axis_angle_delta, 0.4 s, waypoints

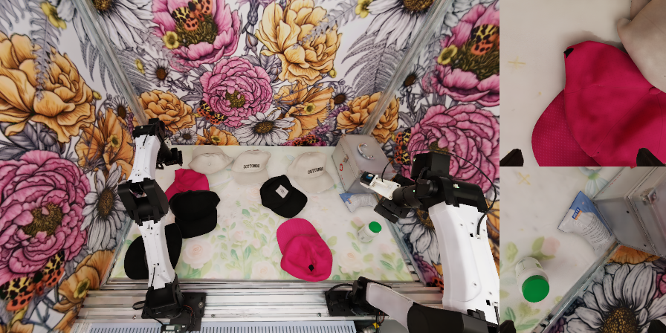R 255 -389 253, 46 -16 -87, 66 -59 46, 92. L 505 404 135, 23 4 -97, 23 -97 1, 78. Camera -60 58 795, 64 -1 -76, -1 -100 0

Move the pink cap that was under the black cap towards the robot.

right position: 0.0 0.0 0.0; rotation: 0.69 -0.31 -0.65 0.4; gripper: 9.3
left position: -0.6 0.3 -0.6; rotation: -0.14 0.57 0.81 3.4; gripper: 7.9
